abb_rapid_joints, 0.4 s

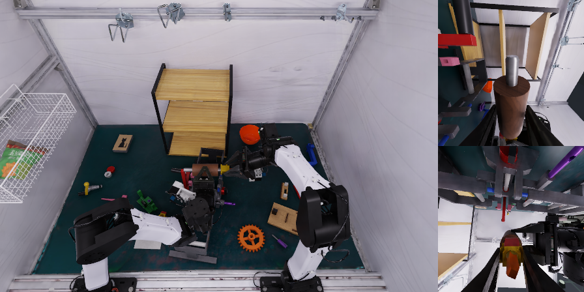R joints 10 98 81 -53 -59 109, 333 -100 207, 3 87 -49, -100 0 -6, 34. L joints -65 109 50 64 -64 -86, 320 -22 201, 100 -1 4, -4 0 100, 44. Camera -139 -67 873, 66 0 -75, -1 -100 0
T_ROB_R: MoveAbsJ [10.0,98.1,80.9,-53.2,-58.7,108.6], vmax, fine, tool0;
T_ROB_R: g_MoveTo 34.5;
T_ROB_L: MoveAbsJ [-65.3,108.9,50.3,63.6,-64.2,-85.9], vmax, fine, tool0;
T_ROB_L: g_MoveTo 43.8;

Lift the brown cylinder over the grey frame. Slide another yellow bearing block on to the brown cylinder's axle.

T_ROB_R: MoveAbsJ [11.9,97.2,79.4,-48.8,-57.0,112.0], vmax, fine, tool0;
T_ROB_R: g_MoveTo 0.0;
T_ROB_L: MoveAbsJ [-65.3,109.1,50.4,63.4,-63.6,-86.0], vmax, fine, tool0;
T_ROB_L: g_MoveTo 0.0;
